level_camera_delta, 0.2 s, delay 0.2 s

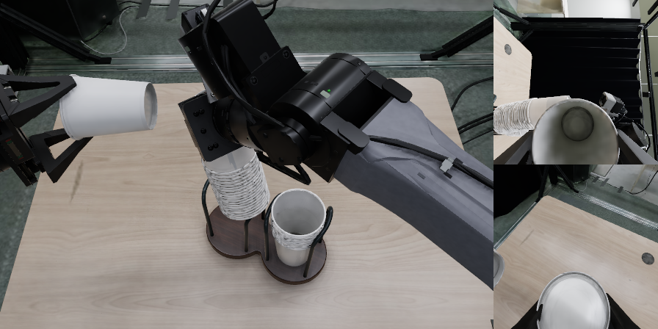R -50 431 369, -35 68 64, 87 -1 49, 51. L -211 403 354, 83 1 56, 0 -100 1, 75. Camera 718, -2 83 56, 100 3 0

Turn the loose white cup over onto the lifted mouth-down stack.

R502533494500500501496 L500500500500500500498
